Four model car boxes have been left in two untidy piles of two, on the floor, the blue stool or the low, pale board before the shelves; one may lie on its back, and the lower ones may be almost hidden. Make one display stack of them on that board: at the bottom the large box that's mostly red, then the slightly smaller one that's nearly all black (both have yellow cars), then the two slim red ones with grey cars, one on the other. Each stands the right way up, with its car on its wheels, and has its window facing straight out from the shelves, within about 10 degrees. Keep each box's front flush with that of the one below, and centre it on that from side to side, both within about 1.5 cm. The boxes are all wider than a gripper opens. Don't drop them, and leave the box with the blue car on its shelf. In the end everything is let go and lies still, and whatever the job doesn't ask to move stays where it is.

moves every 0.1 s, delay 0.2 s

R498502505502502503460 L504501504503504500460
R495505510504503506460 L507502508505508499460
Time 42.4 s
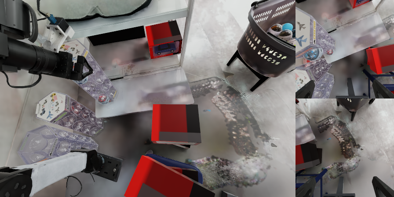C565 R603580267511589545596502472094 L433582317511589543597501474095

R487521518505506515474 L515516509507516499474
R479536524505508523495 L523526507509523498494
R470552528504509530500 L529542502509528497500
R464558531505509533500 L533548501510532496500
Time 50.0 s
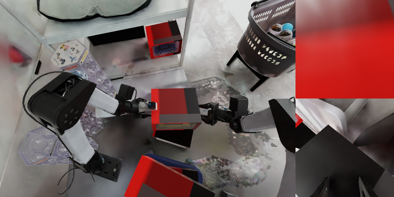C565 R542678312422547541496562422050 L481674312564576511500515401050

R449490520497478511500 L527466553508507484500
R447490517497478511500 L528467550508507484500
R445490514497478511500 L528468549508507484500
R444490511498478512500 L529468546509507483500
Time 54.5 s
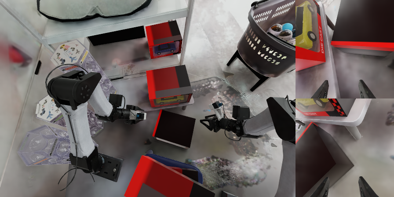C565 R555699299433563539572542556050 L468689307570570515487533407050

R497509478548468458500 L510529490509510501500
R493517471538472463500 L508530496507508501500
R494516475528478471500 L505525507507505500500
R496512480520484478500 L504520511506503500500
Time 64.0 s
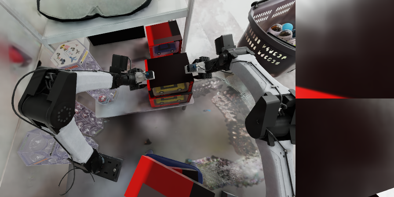C565 R536653352435571526492460591050 L478654346558573536509539408050

R486472495502494509500 L507486501503503497500
R496470494502497506500 L499486491500504498500
R507468493502499503500 L492486482496504499500
R517460476499504498500 L486480468493505499500
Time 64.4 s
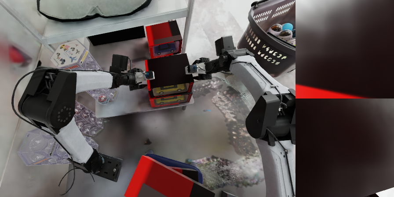C565 R536654352434570525492460591050 L478654346558573536508538408050

R526448464498509493500 L482473459491504500500
R528436450498513488500 L483469454491504500500
R528429448501515485500 L487469451490504500500
R523436440501516484500 L492473448489505499500
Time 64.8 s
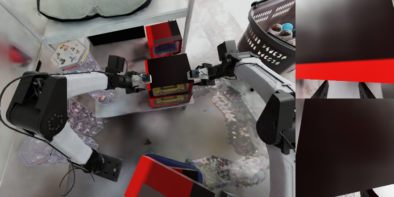C565 R539652340437575520493469595050 L474651337557577528504532405050

R520447434499516484500 L494476447488505499500
R514453428499516484500 L496476446488505499500
R510454426500517485500 L498475446488505498500
R509452424502518485500 L498474445488506497500
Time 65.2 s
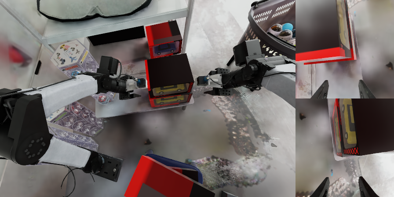C565 R545635318454585526502471596050 L471643324557580519501523403050

R510451423503519486500 L501474443488506497500
R510453423505520487500 L501474442488507497500
R511457421505521488500 L502474441487507497500
R511462420507521490500 L501473440487507497500
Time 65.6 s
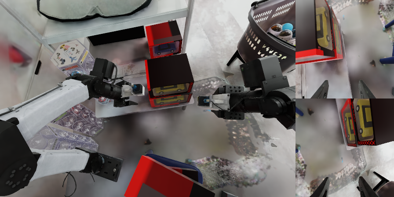C565 R545621293470589534510467594050 L470636311558581510496514401050

R512465420508521492500 L501474438486507497500
R512471422510519497500 L501473437486507497500
R513475425511518500500 L501474437486507496500
R513482433511514504500 L501475439486507496500
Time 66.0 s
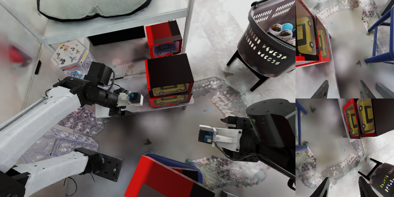C565 R542608267482587547517456588050 L470629296559581499490506401050

R512487440511510507500 L500475441487506496500
R512493453511508510500 L500477444487506497500
R511495461511507512500 L499477446486505497500
R508496471511507516500 L499478448486505497500
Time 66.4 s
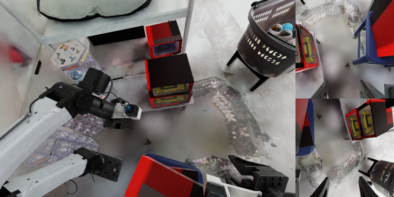C565 R539603243476580556519448583050 L471622280560579487481498402050

R503496478512506518500 L499478449486505497500
R496496482514506523500 L500477447485505497500
R488494483515505527500 L500476446484505497500
R482498482519503525500 L500477448485506497500
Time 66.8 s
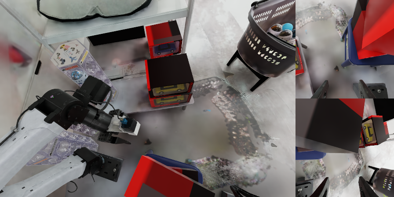C565 R536605228461571559518443581050 L471617266559577475474489404050

R477501480521502522500 L499479450486507497500
R481502487522502516500 L499483459488507498500
R485501493520501512500 L499486466490506498500
R492495501514502510500 L499489477493503498500
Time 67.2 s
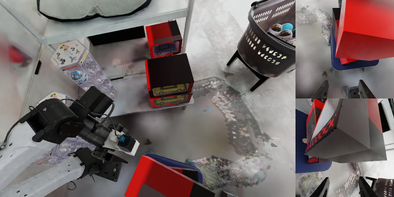C565 R529611217448555566519432571050 L471613252556573461464479409050

R496490504509501509500 L499491484495501498500
R497487504505500508500 L499492490496499498500
R499487505504500506500 L499493492496499498500
R499487504504499505500 L499494493496499498500
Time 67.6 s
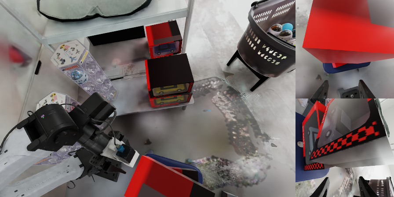C565 R527614215448544573523424561050 L471611247554571456460476412050

R500488504504499504500 L499494493497500498500
R500488504504499504500 L499494493497500498500
R501490504504499503500 L499495494497500498500
R501492504503500502500 L499496496
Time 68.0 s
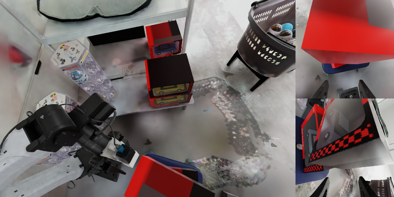C565 R526613215447542574525425561050 L471611246555571455460475412050

R501495502 L499498498
R501498501
hold
hold
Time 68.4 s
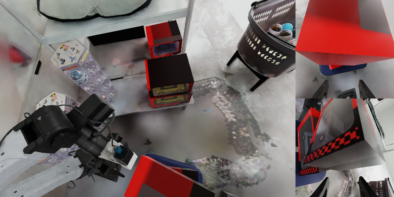C565 R527611216445538575527423558050 L470610244555569453460473413050

hold
hold
R487502498498496500500 L510505505503496500500
R475505497497493500500 L519510509505492499500
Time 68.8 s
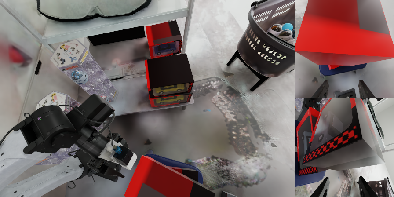C565 R527611216446538575527423558050 L470610244555568453460472413050

R474505505496496502500 L523512503505494499500
R476504511497498502500 L523512498505496499500
R480501508498499503500 L522504497503499496500
R483499504497499505500 L522497499503500493500
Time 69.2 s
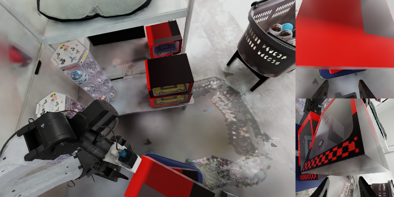C565 R523612219444539573527425560050 L473612242556569454460474412050

R483495497496499507500 L523488503502500489500
R481491495494500511500 L528480503503502483500
R484484496495500511500 L526475502501503484500
R486477497496501511500 L524470501500503485500
